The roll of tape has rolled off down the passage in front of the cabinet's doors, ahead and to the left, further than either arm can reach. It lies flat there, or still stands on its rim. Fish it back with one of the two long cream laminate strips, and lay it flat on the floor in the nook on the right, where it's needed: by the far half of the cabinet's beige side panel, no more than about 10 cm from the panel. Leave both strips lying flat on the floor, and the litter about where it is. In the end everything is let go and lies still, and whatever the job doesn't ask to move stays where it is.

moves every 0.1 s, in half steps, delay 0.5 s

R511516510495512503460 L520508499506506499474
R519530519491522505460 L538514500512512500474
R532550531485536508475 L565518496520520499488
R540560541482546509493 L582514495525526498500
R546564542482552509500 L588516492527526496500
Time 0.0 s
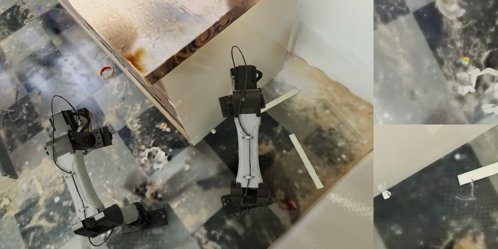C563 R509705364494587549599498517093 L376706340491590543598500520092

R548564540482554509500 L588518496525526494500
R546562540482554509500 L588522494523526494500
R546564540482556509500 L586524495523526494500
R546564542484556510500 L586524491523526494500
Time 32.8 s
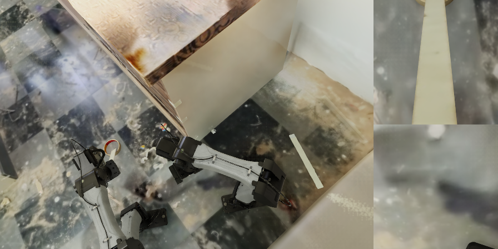C563 R459737314488599505584508553092 L375738317478589539586499551025

R480500499504482503500 L518518462483496489490
R484500499504486503500 L515516470485498490490
R486500500502490502500 L512516474485498490490
R488500502502492502500 L512516474485498492490
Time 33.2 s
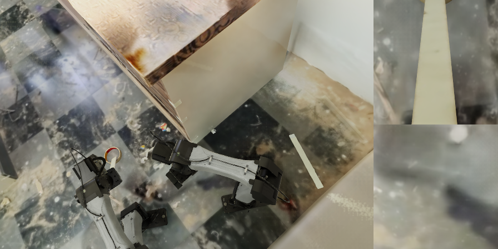C563 R456738312487599505572507569092 L378737309478591536584499554025

R489500502 L514516474485500492490
R489500502 L514514474485500492490
R489500502 L512514474485498492490
R489500502 L510514477485498492490
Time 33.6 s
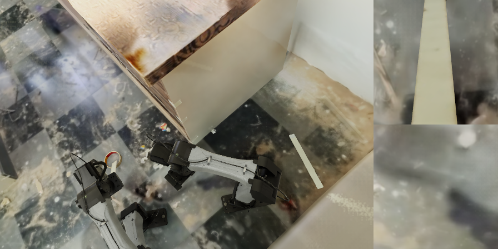C563 R454738311486599505567506574092 L380737304478592534583499556025

R489500502 L509514483485500492490
R491500503 L506514487485500492490
R494500501 L506514487485500492490
L506514487485500492490
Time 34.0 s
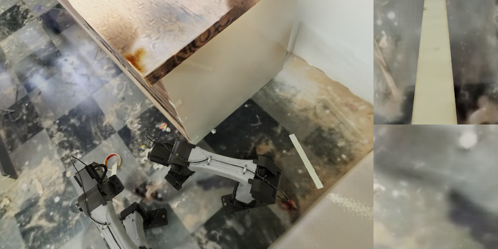C563 R454738311485599505566506575092 L382737301478592533582499558025

L506514487485502492490
L506514487485502492490
L506514489487500492490
L506512489487502492490
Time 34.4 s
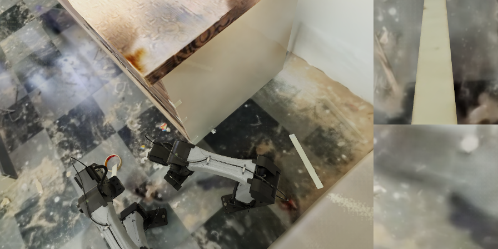C563 R453738312485599505565506576092 L382738301478592533582499558025

L506514489487502492490
L504512490487502494490
L504512490487502494490
L504512490487502494490
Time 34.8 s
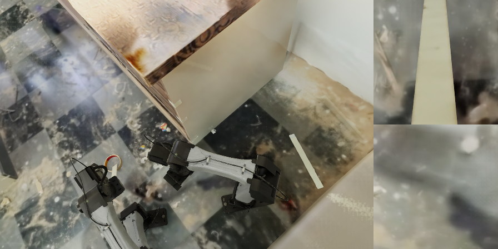C563 R453738312485599505565506576092 L382738300479592532581499558025

L504512490487502494490
L504512490487502494490
L504512490487502494490
L503512492489502494490
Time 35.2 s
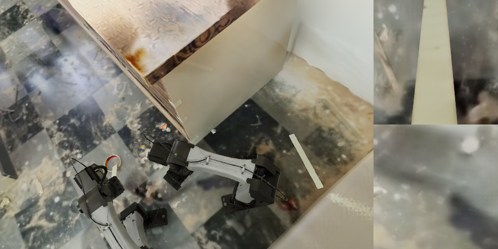C563 R453738312485599505565506576092 L382738300479592532581498558025

L503512494490502496490
L500508498
L498506498
L498504500
L498504500
L498504500
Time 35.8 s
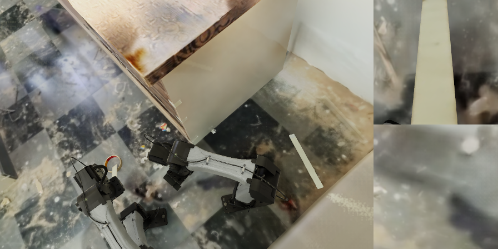C563 R453738312485599505565506576092 L383739299482594528581498558025

L496504499
L496504499
L496504499
L496504499
L496504499
L498504500
L493484505503500505490
L488464512507500507490
L471448520514494512490
L453436529522490518490
R481502507502496502500 L435452528527482522490
R462506512505490505500 L422464532532480527490
R443510517509484507500 L419482526530478527490
R436512520511480508500 L426500519527478522490
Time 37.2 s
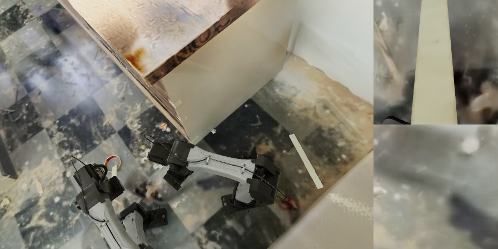C563 R453738312485599505565506576092 L382738299482595526581500558025

R431510524513480510500 L428506517525478522490
R433512526513480508500 L428504517527480522490
R433512526513480508500 L428506517527480522490
R433514526513480508500 L431510515525480522490
